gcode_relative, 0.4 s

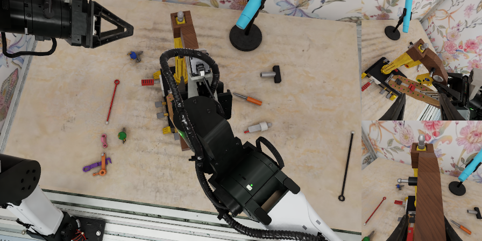R 361 4 311, 86 26 -43, 31 -95 4, 40. L 407 139 387, 28 -82 -50, -49 -57 66, 44. Camera 159 1 764, 25 4 -97, 13 -99 -1

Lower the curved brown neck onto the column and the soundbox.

T1 G91 G1 X-10.9 Y-3.5 Z4.0 A-0.1 B0.0 C0.1 S40.3
T2 G91 G1 X0.0 Y0.0 Z0.0 A0.0 B0.0 C0.0 S44.0
